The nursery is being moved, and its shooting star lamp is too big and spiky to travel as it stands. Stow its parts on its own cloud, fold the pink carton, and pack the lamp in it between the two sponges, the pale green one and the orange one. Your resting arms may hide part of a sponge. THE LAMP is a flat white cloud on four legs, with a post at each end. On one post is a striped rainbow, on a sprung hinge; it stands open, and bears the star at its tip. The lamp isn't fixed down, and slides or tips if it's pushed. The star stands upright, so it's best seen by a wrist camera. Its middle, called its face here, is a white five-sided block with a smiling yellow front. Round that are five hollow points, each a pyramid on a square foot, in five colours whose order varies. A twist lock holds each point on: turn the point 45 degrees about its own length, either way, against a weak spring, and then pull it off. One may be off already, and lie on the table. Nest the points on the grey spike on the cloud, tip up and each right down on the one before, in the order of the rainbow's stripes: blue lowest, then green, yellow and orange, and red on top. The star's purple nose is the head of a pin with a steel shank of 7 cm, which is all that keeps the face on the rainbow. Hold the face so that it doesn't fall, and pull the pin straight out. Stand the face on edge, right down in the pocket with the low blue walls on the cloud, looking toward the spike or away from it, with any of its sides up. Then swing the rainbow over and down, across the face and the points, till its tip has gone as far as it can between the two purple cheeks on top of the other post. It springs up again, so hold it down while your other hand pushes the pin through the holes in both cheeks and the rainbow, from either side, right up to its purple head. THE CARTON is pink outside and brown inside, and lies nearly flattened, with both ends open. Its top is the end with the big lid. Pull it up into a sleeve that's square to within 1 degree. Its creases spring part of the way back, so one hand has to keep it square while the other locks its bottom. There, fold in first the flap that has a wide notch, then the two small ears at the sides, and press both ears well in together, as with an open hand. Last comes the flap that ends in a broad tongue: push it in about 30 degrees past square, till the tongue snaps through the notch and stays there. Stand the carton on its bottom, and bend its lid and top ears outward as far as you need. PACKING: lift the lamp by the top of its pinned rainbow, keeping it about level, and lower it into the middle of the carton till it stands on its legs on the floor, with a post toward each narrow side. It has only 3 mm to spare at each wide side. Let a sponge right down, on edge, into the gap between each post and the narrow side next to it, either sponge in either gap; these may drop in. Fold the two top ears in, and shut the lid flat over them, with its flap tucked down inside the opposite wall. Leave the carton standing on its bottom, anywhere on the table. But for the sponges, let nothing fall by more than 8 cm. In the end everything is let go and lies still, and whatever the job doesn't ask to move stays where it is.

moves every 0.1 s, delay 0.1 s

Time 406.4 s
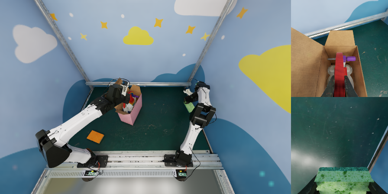C550 R605681383493598520594500534061 L471636365530555578594500465014

L500518503503498497490
L500516502503498497490
L500510502503498497490
L500506502503498497490
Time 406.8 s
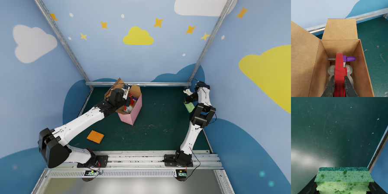C550 R605681383493598520594500534061 L472645365530555578594500465014

L500503503504498497490
L500503503504498497490
L500503502503498497490
L499503501502498498490
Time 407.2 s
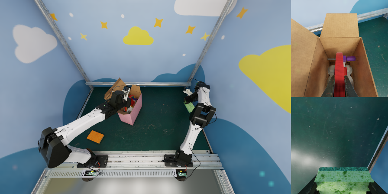C550 R605681383493598520594500534061 L472648366530553579594499465014

L499504501
L499505502
L499506502
L499505501
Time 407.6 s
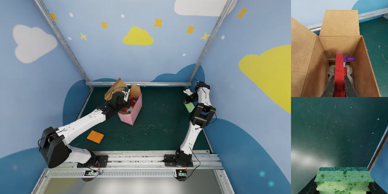C550 R605681383493598520594500534061 L472649366531552580594499465014

L499503501
L499502501
hold
hold
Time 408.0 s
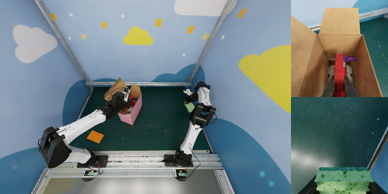C550 R605681383493598520594500534061 L472650366531552580594499465014

hold
L499501501
L498501501
L498500501
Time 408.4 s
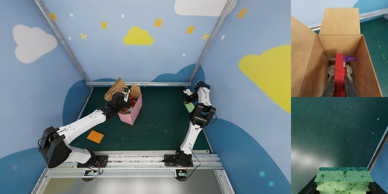C550 R605681383493598520594500534061 L472650366531552580594499465014

hold
L499504500
L499507500500499501490
L499509499
L499510500500498502490
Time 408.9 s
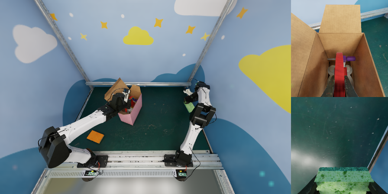C550 R605681383493598520594500534061 L472652366530552580594499465014

L499509501
L500508501
L500510500500499501490
L499514499498499502490
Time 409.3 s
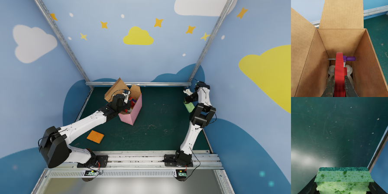C550 R605681383493598520594500534061 L471654365529553580594500466014

L497518497496499504490
L496520496495499505490
L495524494494499506490
L495524494494499506490
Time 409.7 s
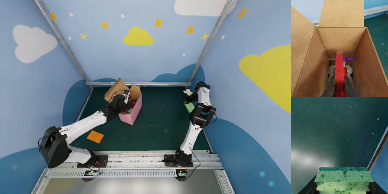C550 R605681383493598520594500534061 L471655365529553580594500466014

L495526493493499507490
L493529492492499507490
L493531491491499508490
L492534490490500509490
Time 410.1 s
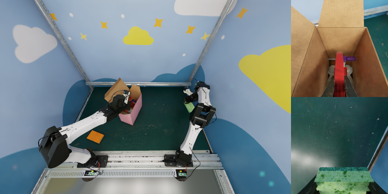C550 R605681383493598520594500534061 L471655365529552580594499466014

L491537489489500510490
L491537489489500510490
L491536489489499509490
L491536489489499509490
L491536489489499509490
L491536489489500510490
L491536489489500510490
L491536489489500509490
L491536489489499509490
L491536489489500509490
L491536489489500509490
L491536489489500509490
L491536489489499509490
L491536489489499509490
L491535490489499509490
L491535490489500509490
L491535490489500509490
L491535490489500509490
L491535490489500509490
L492535489489500509490
L492534489489500509490
L492534489489500509490
L491534490489500509490
L491534490489500509490
L491534490489500509490
L492534489489500509490
L492534489489500509490
L492534490490500509490
L491534490490500509490
L491534490489500509527
L491534490489500509527
L492534490489500509521
L493534489489500509500
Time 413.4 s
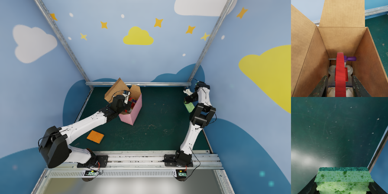C550 R605681383493598520594500534061 L471655365528552581594500467040

L494534489489501508500
L494534489489501508500
L495530488490501507500
L495526488490502506500
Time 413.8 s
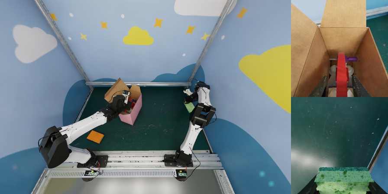C550 R605681383493598520594500534061 L470655366527551581595500468040

L496515490491502505500
L497503491492502505500
L499490492493502504500
L500478493494502503500
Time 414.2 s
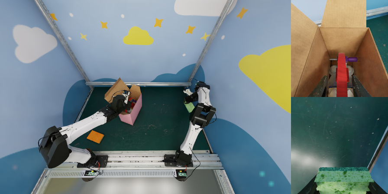C550 R605681383493598520594500534061 L471653366527551582595500468040

R490490499502501500500 L499468493495502503500
R480480498504502500500 L497466491494502503500
R466463500510503499500 L496467488492501504540
R457448507515505498500 L496470486490500504540
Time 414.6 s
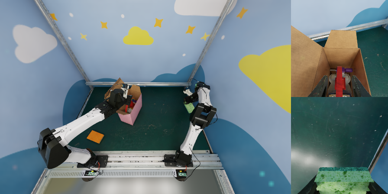C550 R600675381494597522595499533061 L472632369530544585595497468069

R450440512519506498500 L495476482486496503533
R450439515521507499500 L495483479481492503513
R458453511517508500500 L494499477477490503507
R465464510513509501500 L492516477475489505500
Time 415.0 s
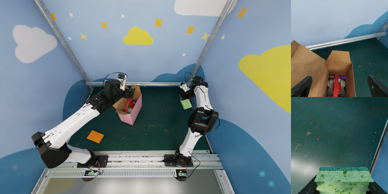C550 R583655382496591541595491530061 L474612366528542586596489474092

R471472509510509501500 L488529475473489506500
R481482508507508501500 L488534478476491508500
R480480507508508500500 L486530474477491506500
R477476507510508500500 L483527469477490505500
